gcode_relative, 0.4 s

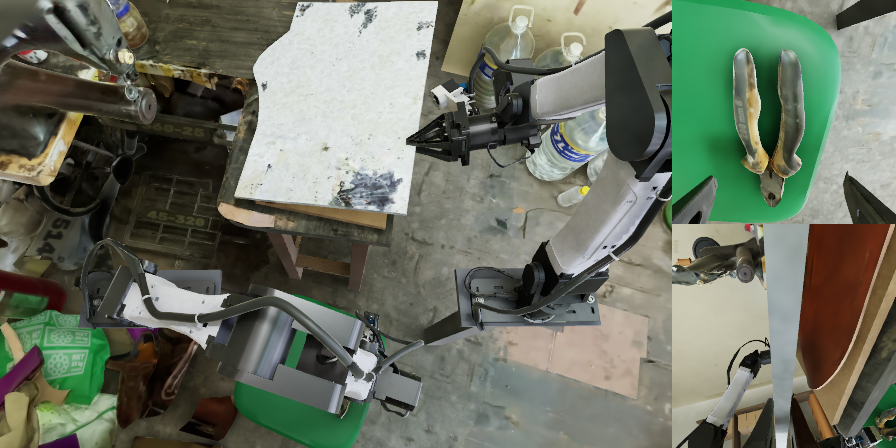R 262 -126 68, -4 97 -25, -9 -25 -96, 10. L -110 -28 -201, 1 -2 -100, -26 -96 1, 91. Camera -117 2 716, 34 1 -94, 0 -100 -1

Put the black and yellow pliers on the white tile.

T1 G91 G1 X-1.9 Y-5.3 Z-37.8 A4.0 B-1.8 C-0.8 S0.0
T2 G91 G1 X-0.3 Y-0.3 Z-0.3 A-0.1 B0.1 C0.0 S91.8
